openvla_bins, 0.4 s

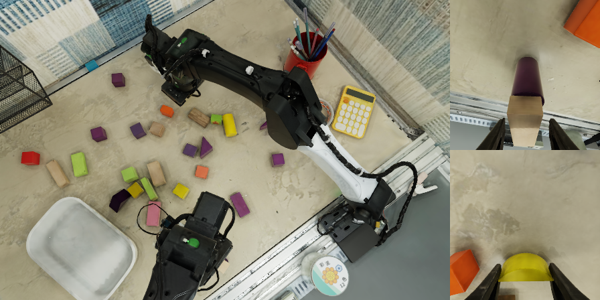R -118 -161 808, -17 13 98, 62 -76 21, 52. L -26 240 645, 17 40 90, 61 -76 22, 45. Camera 762, 0 -26 -96

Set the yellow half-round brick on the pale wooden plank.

127 124 89 136 110 126 132 100 110 106 127 124 102 203
